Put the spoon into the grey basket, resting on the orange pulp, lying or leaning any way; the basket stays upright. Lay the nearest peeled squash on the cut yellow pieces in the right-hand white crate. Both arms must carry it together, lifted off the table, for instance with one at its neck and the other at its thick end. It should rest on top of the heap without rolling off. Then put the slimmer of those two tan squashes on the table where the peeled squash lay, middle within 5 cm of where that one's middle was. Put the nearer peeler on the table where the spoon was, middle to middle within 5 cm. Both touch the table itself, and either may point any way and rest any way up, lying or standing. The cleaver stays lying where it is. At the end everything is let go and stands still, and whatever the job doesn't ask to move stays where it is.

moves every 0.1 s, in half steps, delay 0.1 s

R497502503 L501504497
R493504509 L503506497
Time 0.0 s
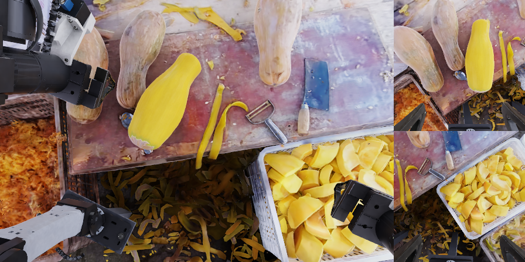C575 R572614249515591539592502461093 L452614305520589541592498460093

R490506512501500502500 L503510497502498499500
R490506512 L505506496
R478514529503504508500 L509512490508494499500
R465522544503504509500 L514518485512494498500
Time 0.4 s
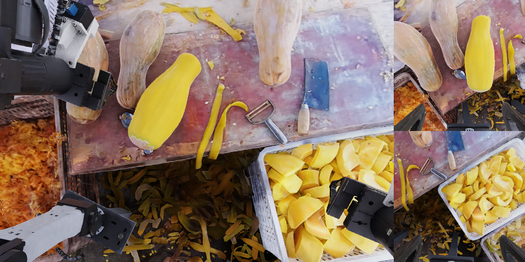C575 R570615251514591540593502462093 L453617304519590539592497460093

R445534571505504515500 L521536476516488498500
R434542587506506517500 L525546474520484497500
R425548605509510520500 L530562472526478495500
R418550616512512521500 L531570474530472494500
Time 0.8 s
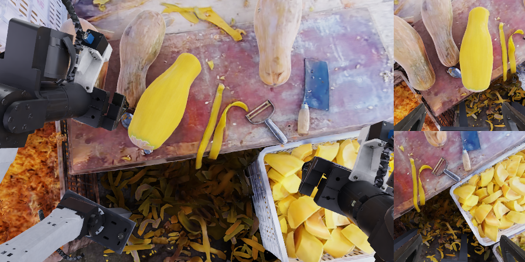C575 R560621261506591540594509466093 L457627297519589542592499462093

R417550623514514522500 L534576477533468492500
R417548625515516524500 L536576481535464492500
R416546628515516524500 L535576485536460489500
R415546630516516526500 L533576486538458488500
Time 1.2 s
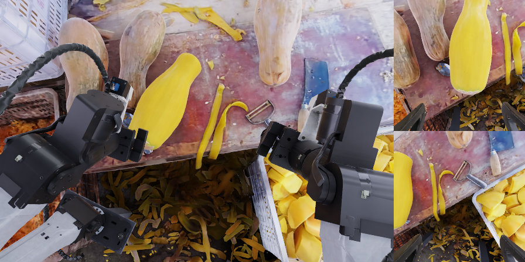C575 R544631278496591542592520466093 L464644287515585550594502467093

R414546628516514526500 L528572490546456486500
R414544626518512526500 L523568494553456483500
R413538625518512527500 L515558501563456480500
R411532625520510527500 L511550507568456478500
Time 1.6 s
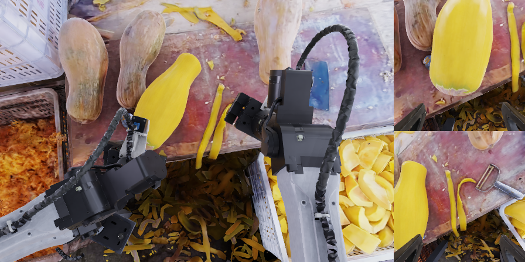C575 R530643296489589544588529462093 L470662280510577563597507477093

R415526624520508527500 L508538510570460477500
R416522621520508527500 L506532511572464476500
R418522616520506527500 L503518514570470475500
R419524612520506525500 L504510511568476471500
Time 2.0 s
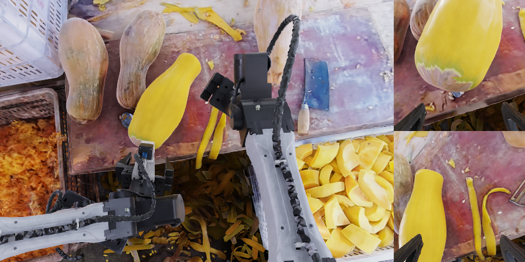C575 R517653312481586548583540461093 L471676278500557582599513491093

R423526604517504524500 L504496511558482471500
R426524601517504524500 L503492509551486476500
R442514580516504520500 L501482510539490478500
R456504562512502517500 L505480507531494485500
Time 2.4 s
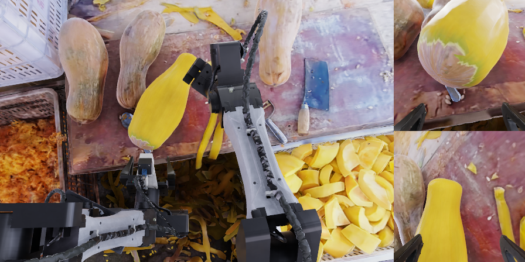C575 R506662326475581552578549462093 L471681278496537593600507502093

R472490542511502513500 L506474504521498488500
R484480531510502509500 L506476504518502496500
R488480519508500506500 L499478504513502502500
R489484517506500504500 L497480503513502506500
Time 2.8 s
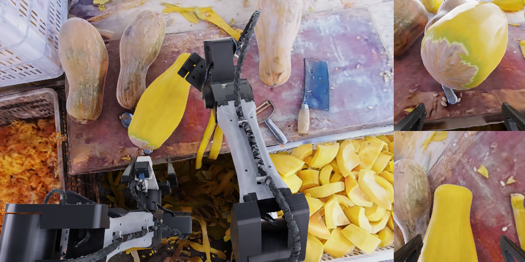C575 R503664330472579555576553462093 L472680279496532595600498505093

R488486515506498504500 L497482503511502507500
R490486514506498504500 L496484501509504507500
R491490510 L496490501505502509500
R494498506 L498494501502502506500
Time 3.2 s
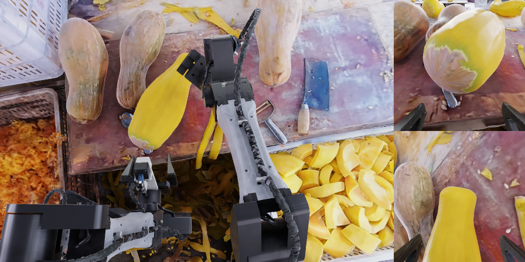C575 R502662331471577556575555463093 L472678279496528596600498504093

R497502503
hold
hold
hold
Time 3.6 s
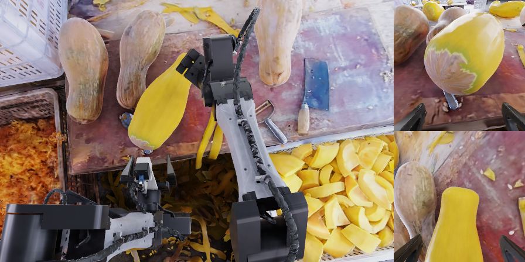C575 R502662332470577556575556464093 L471678279496526596600500504093

hold
R499504503 L499502503
R496508508 L499506504
R494518513 L499510509
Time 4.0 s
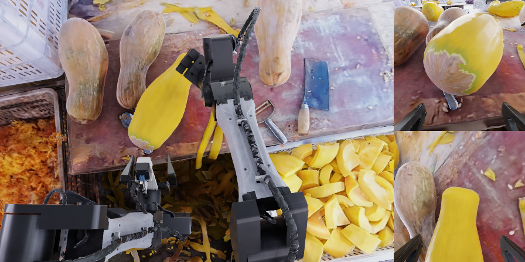C575 R502662332470577557575556464093 L471678279497527596600501503093

R489524517 L500514513
R486534520 L501518521
R485536522 L504518524
R486538526 L510518528502500493500
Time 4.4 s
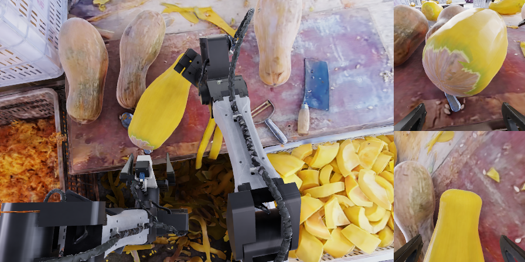C575 R500666335469577556575556464093 L470680281496527596600504503093

R487536528 L517516530501500491500
R489534529 L518514532501502491500
R489532529 L518512534501502491500
R491532529 L520510533499504492500
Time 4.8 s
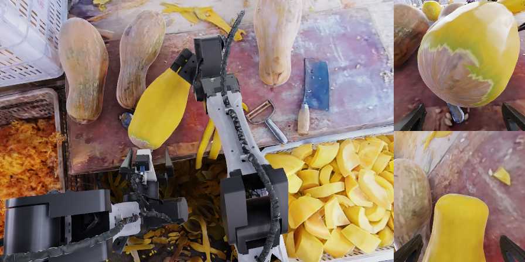C575 R497673339469577556575556464093 L469682285494526596600505504093

R491532529 L527508533498504488500
R494528524 L528504530497506486500
R496526518 L525502529497506486500
R498520513 L522498526497506486500
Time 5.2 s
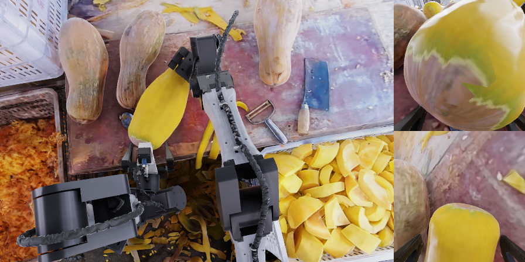C575 R494677343468576556574557465093 L469684290493525596600507506093

R500514511 L523494524497508486500
R503508508 L521496516497508486500
R505506502 L516500509498508488500
R504506501 L515500505498506488500
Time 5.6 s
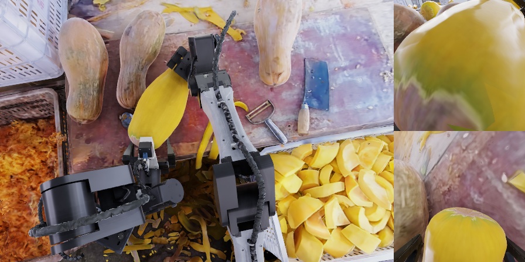C575 R494679345468576556574557465093 L470683293494526596600506504093

R506506500 L512502504499504490500
R506506500 L510502505499504490500
R506506500 L510502505499504490500
R504504501 L510502503499502490500
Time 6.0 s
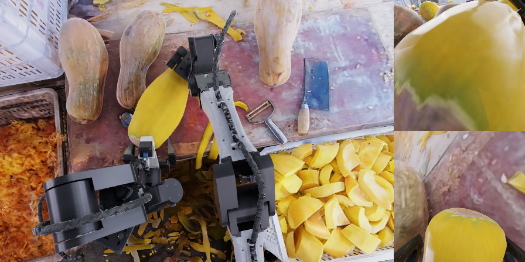C575 R494679345468576556574557465093 L470683293495526597600505503093

R504504499 L509500501499502492500
R502504499 L507500502500502494500
R500504500 L507500502500502494500
L507500502
